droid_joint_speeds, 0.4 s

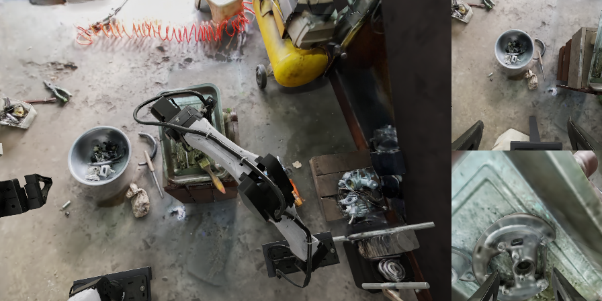R joints 37 135 119 -62 22 79, 444 -30 403, 39 -16 -91, -67 -73 -15, 53. L joints 13 77 99 -85 6 12, 275 338 643, 48 1 -88, 0 -100 -1, 92. Camera 109 -66 1156, 31 -6 -95, -18 -98 0

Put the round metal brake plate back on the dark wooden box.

[-0.01, -0.01, -0.06, 0.06, -0.01, -0.05, 0.41, 0.00, 0.00, 0.00, 0.00, 0.00, 0.00, 0.00]
